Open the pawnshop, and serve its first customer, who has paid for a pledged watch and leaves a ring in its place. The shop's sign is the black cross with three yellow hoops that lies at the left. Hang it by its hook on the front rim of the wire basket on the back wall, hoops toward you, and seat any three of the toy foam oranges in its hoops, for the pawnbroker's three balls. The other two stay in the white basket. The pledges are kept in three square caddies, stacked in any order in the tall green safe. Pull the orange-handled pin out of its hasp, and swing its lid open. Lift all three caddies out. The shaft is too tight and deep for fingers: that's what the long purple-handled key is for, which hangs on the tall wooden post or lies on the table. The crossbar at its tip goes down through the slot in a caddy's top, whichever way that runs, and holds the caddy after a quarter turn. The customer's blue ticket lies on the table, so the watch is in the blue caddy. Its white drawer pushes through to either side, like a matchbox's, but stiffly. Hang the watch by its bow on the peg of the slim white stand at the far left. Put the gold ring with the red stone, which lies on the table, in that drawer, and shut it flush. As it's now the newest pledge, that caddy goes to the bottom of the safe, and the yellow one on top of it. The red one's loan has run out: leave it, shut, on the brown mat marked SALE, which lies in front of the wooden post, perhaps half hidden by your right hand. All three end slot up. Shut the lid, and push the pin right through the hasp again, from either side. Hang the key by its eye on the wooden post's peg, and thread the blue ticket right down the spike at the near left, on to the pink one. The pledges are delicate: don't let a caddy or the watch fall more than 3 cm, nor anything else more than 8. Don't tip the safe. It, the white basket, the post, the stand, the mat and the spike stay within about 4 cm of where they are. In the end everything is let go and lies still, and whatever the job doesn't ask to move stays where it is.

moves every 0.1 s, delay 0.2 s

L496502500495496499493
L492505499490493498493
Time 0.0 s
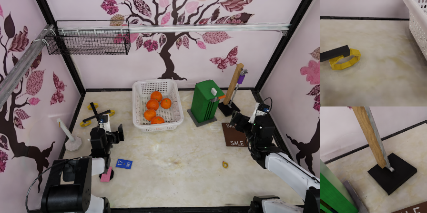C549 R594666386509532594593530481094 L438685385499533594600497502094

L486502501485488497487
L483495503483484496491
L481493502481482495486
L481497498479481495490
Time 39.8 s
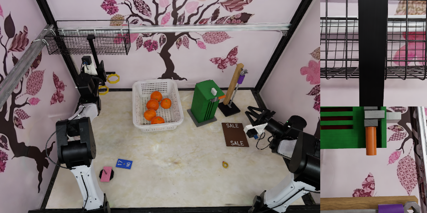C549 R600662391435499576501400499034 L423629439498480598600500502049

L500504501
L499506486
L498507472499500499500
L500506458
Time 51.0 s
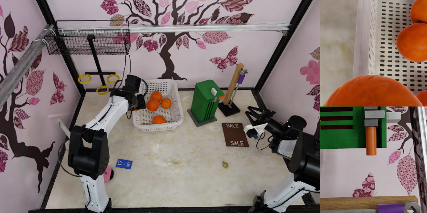C549 R600662391435499576501400499034 L465671408498579561598491515066

L466466504525504503500
L467462505528505503500
L471469502524505503500
L470467502525505503500
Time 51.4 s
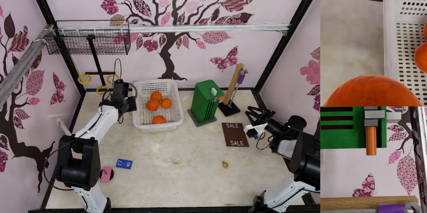C549 R600662391435499576501400499034 L453669406496568573599493512066

L470463503527507503500
L474467501525506503500
L471464500526506504500
L472461500528508504500
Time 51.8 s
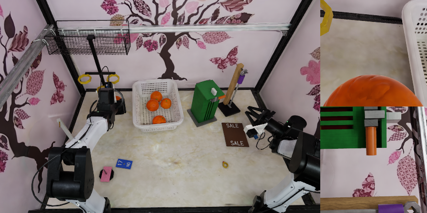C549 R600662391435499576501400499034 L440666404494555583599495510066

L477464499525507504500
L474464507526506504500
L477463517526507505500
L481467518523507505500
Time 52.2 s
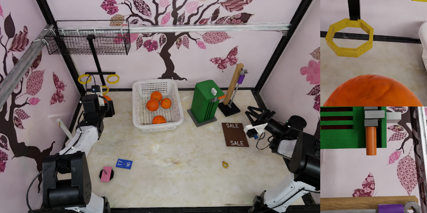C549 R600662391435499576501400499034 L429662404494540591600496508066

L486481527516505504500
L495486535511504502500
L498485540509504502500
L500481539509503501500
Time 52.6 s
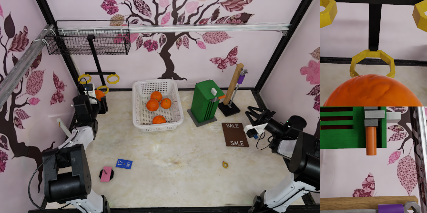C549 R600662391435499576501400499034 L422661411495529595600498506066

L502481533508503501500
L503483529508502501500
L505486524506502501500
L506489519505502500500
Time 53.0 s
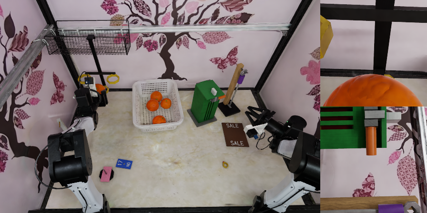C549 R600662391435499576501400499034 L420659423495526596600499505066

L505493515504502500500
L504496511504502500500
L504497510504502500500
L504497510504502500500
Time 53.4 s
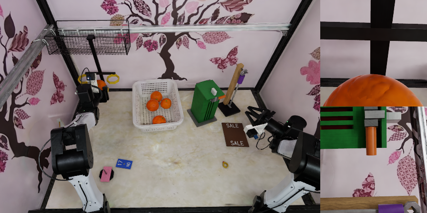C549 R600662391435499576501400499034 L421660427496526597600499504066

L504498510504501500500
L505499510504501500500
L505498508504501500500
L504497505503501500500
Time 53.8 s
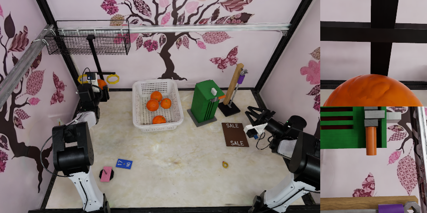C549 R600662391435499576501400499034 L421661430497524597600499504066

L503496503503501500500
L502494503503501500500
L502494503503501500500
L502494503503501500500
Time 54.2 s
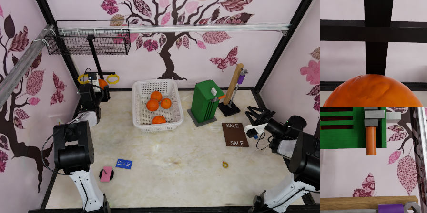C549 R600662391435499576501400499034 L421662431497524597600499503066

L502494502503501500500
L502494502
L502495501
L501495501
L501496501
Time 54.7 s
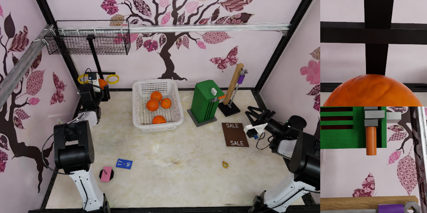C549 R600662391435499576501400499034 L421661431497523597600500503066

L501497500
L501498500
hold
hold
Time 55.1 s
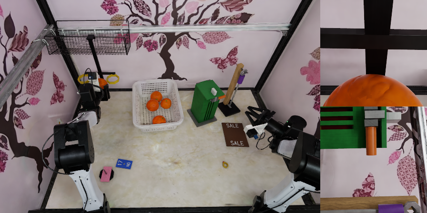C549 R600662391435499576501400499034 L421660431497522598600500503066

L501500500500500499528
L501499500500500499528
L501499500500500500517
hold
hold
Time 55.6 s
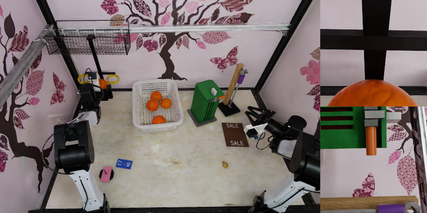C549 R600662391435499576501400499034 L422660431497522598600500503093

hold
L499499486
L498498472
L499497457
L501491450
L500486450503501501500
L507492455499502503500
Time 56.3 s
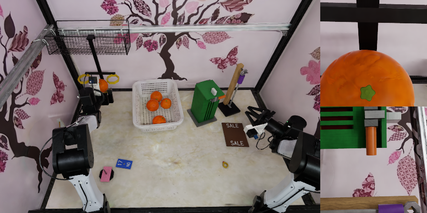C549 R600662391435499576501400499034 L424662422498525597600499502093

L516501460493504504500
L523509465489505505500
L532516474484507506500
L541523481480508508500
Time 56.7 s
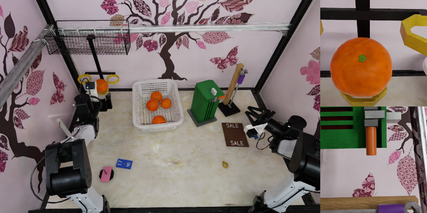C549 R600662391435499576501400499034 L426656410499524597600501500093

L535525487480506508500
L533520491481506509500
L531514494482505510500
L530513495483505509500
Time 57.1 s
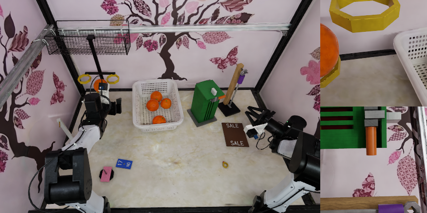C549 R600662391435499576501400499034 L441661407508538592599505489093

L532517497481506510500
L531525497479506510500
L528527496479505510500
L530526497479506511500
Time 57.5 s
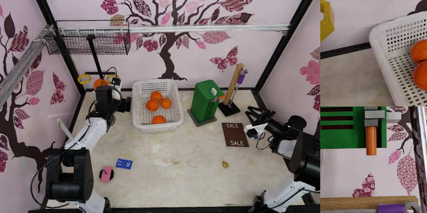C549 R600662391435499576501400499034 L454659410513549586597510479093

L530524499478507511500
L526522500480506511500
L526523500479507511500
L523525499478507511500
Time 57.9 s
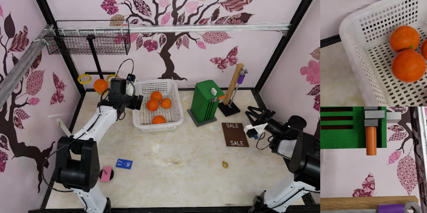C549 R600662391435499576501400499034 L467661413517562577594512469093

L521523500479506511500
L512523495483504509500
L507522492485503509496
L503518493488503508500
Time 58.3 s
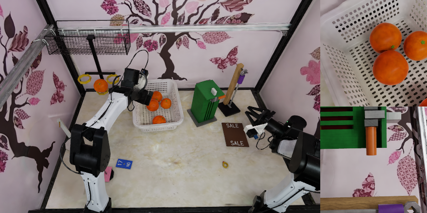C549 R600662391435499576501400499034 L477663418518572567591513461093

L504514498490503507500
L504513498491503506500
L502514497491502506500
L501514496492502505500
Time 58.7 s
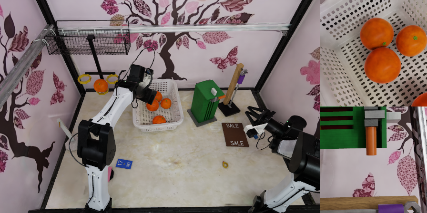C549 R600662391435499576501400499034 L481664419518576562589514457090

L501514496492502505500
L501513497493502505500
L502512497493502505500
L500513495493502505500
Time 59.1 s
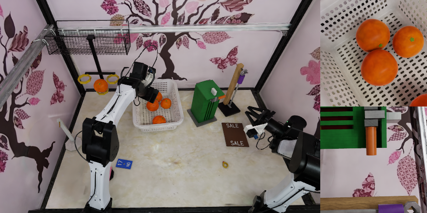C549 R600662391435499576501400499034 L483664421518578560589514456090

L497514493494501505500
L495514492494501504500
L494514493495500504500
L495513493495501504500
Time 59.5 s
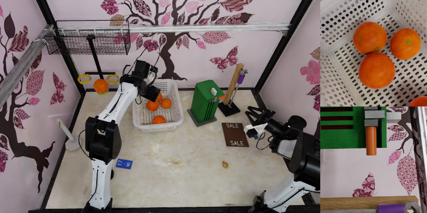C549 R600662391435499576501400499034 L484664421518579559588514454090

L495513493495501504500
L495513494495500504500
L496511495496500503500
L497509497497500502500
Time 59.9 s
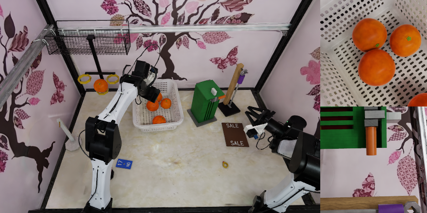C549 R600662391435499576501400499034 L483665420517580557587514454090

L498505498
L499503499
L499502500
hold
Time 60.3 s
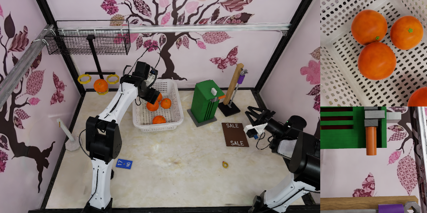C549 R600662391435499576501400499034 L483667419516582555587515453090

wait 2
L502510507
L504519513501500499500
L505531520
L506535524503500499500
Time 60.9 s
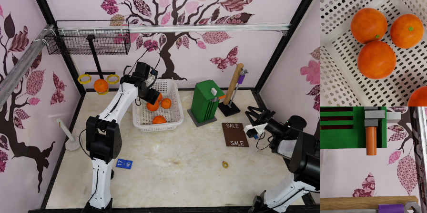C549 R600662391435499576501400499034 L483669420515583554587515453090

L507529524504500498500
L508526525505500498500
L508525526506500498500
L507519523506500498500
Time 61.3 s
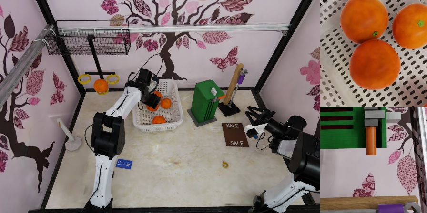C549 R600662391435499576501400499034 L484683425514584552587514452090

L506521520505500498500
L505521519504500498500
L505512515504500498500
L505513514504500498500
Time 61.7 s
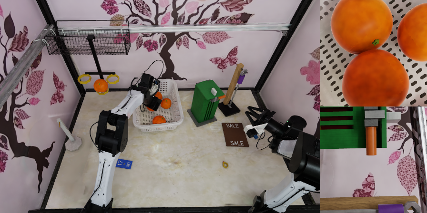C549 R600662391435499576501400499034 L485693429515584553587515453090

L505509514505500498500
L505509515505500498500
L505512512504500498500
L504511510503500498500
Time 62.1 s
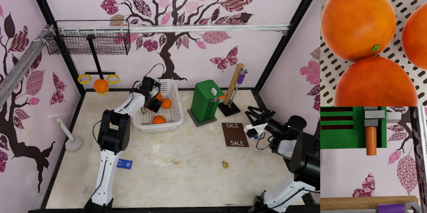C549 R600662391435499576501400499034 L486699432515583553587515453090

L504507509503500498500
L503504509503499498500
L504503509503500499500
L503504509
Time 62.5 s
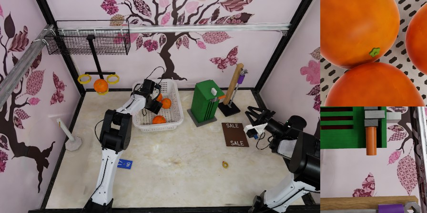C549 R600662391435499576501400499034 L486703433515583553587515453090

L503504509
L503500508503499498500
L503496508503499498500
L503494507503499498500
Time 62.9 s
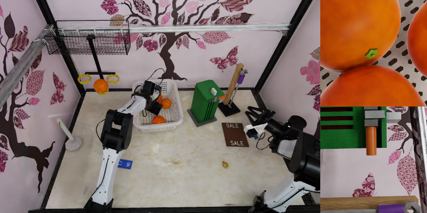C549 R600662391435499576501400499034 L486707433515584553587515452090

L502494507503500498500
L502494507503500498500
L503494507503500498500
L503494506503500499500
L503494506
L501494505
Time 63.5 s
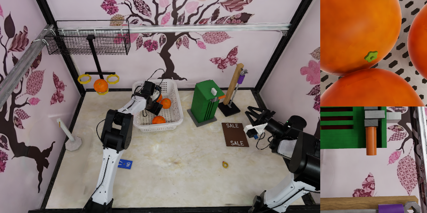C549 R600662391435499576501400499034 L486707434515583553587515453090

L501494504
L500497501
hold
hold
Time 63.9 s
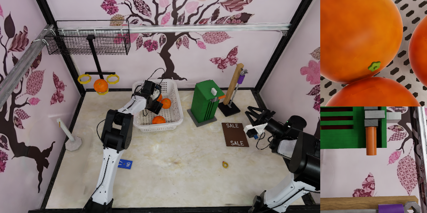C549 R600662391435499576501400499034 L487705435515582555587515453090

hold
L500499500500499500495
L500499500500499500495
L500499500500500500493
L500499500500500500493
L500499500500500500493
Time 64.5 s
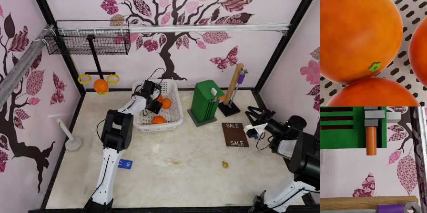C549 R600662391435499576501400499034 L487705435515582555587515453084

L500499500500500500493
L500499500500500500493
L500499500500500500493
L500500499500500500493
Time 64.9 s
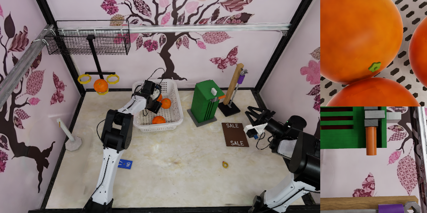C549 R600662391435499576501400499034 L487705435515582555587515453074

L500500499500500500493
L500500499500500500493
L500500499500500500506
hold
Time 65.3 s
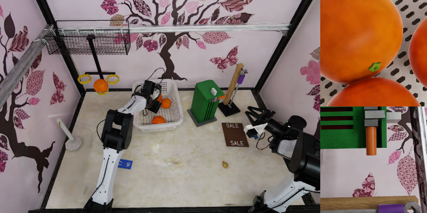C549 R600662391435499576501400499034 L487705435515582555587515453071

L498488494
L496476489499500500500
L494457482
L493438475498500500500
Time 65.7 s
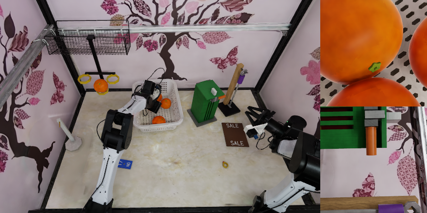C549 R600662391435499576501400499034 L487705435515582555587515453071

L490424471501499499500
L487420469502498499500
L480428463504496498500
L474440458505494497500
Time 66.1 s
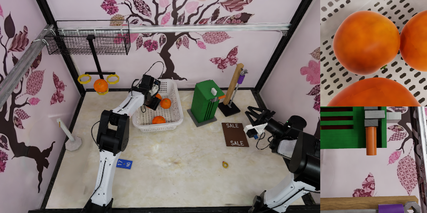C549 R600662391435499576501400499034 L485686429516581556587515453071

L468460457505493497500
L466469464507492496500
L467473472509491496500
L467474476511491495500
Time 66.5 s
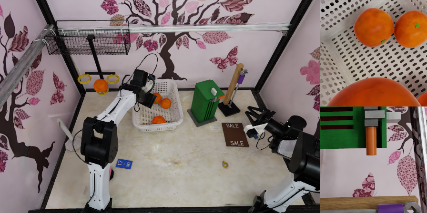C549 R600662391435499576501400499034 L478671415515579560590514458071

L467472478512491495500
L465470478513492495500
L463468484513492495500
L461468487513492495500
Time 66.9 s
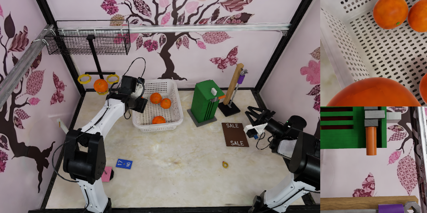C549 R600662391435499576501400499034 L468667406512574566594513467071

L462471490512492495500
L462473493511494495500
L463473496511495494500
L463472499511495495500
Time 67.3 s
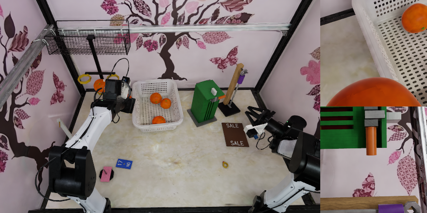C549 R600662391435499576501400499034 L454659402507567574597513479071

L464473499511496495500
L466472499511496495500
L465472499512496495500
L465471499512496496500
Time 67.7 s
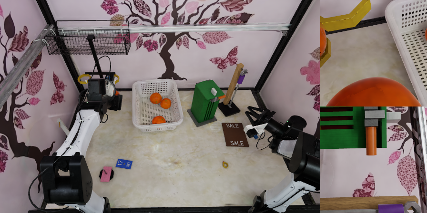C549 R600662391435499576501400499034 L440652402503560580599510489071

L465470499512496496500
L465470499512496495500
L465467501512496495500
L465463502513496496500
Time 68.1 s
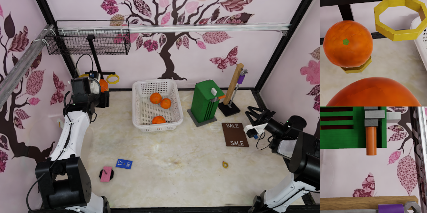C549 R600662391435499576501400499034 L427647402498554584600506498071

L465459505514496496500
L468462516514497497500
L471469526512497497500
L475478531509498498500
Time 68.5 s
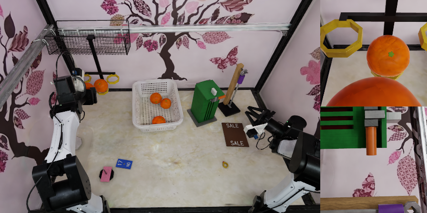C549 R600662391435499576501400499034 L414639403493545589600502507071

L483487537506499498500
L488489540505500499500
L493489542505500500500
L496491529504501501500
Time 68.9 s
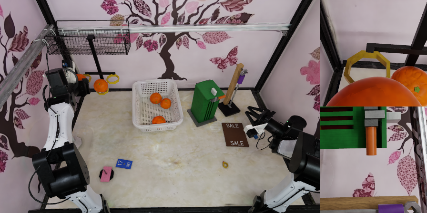C549 R600662391435499576501400499034 L406636414491541591600499510071

L498494525503500501500
L501494522503501501500
L501495524503501501500
L502499521
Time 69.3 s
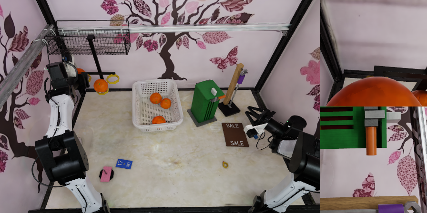C549 R600662391435499576501400499034 L404636423491540591599499510071

L501500515
L502500511
L502501508
L501501508
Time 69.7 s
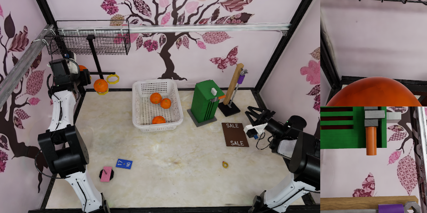C549 R600662391435499576501400499034 L404637427492540591600499510071

L501503509503501501500
L501505509
L501507509
L502507508
